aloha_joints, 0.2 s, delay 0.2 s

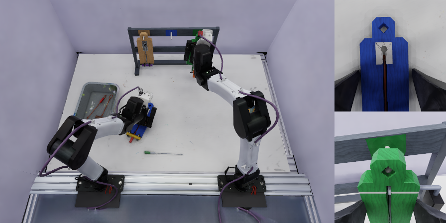R joints 24 114 87 16 26 10, 565 -122 209, 98 -4 -20, -6 -99 -9, 72. L joints -30 90 36 9 -6 -4, 315 132 20, 64 -27 -72, -39 -92 0, 85. Camera -148 8 966, 46 1 -89, 0 -100 -1
[-0.516, 1.574, 0.632, 0.161, -0.099, -0.076, 0.99, 0.419, 1.991, 1.512, 0.274, 0.446, 0.181, 0.84]

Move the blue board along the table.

[-0.516, 1.579, 0.632, 0.164, -0.099, -0.076, 1.00, 0.419, 1.998, 1.518, 0.276, 0.448, 0.181, 0.36]
